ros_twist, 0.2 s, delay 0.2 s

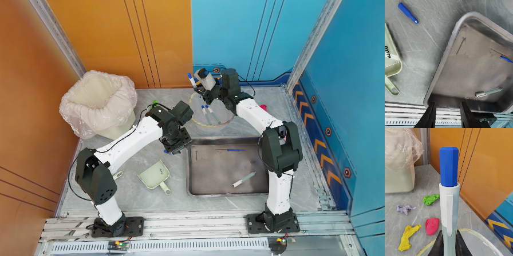R 524 -27 245, 57 75 -34, 82 -56 14, 14. L 264 41 170, 5 -21 -98, 41 -89 22, 30. Camera -120 -8 912, 55 1 -84, -2 -100 -2

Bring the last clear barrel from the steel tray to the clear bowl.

right_twist: {linear: {x: 0.005, y: -0.066, z: -0.054}, angular: {x: -0.24, y: 0.55, z: -0.47}}
right_gripper: {position: 0.000}
left_twist: {linear: {x: -0.031, y: 0.053, z: -0.072}, angular: {x: 0.29, y: -0.22, z: 0.02}}
left_gripper: {position: 0.030}
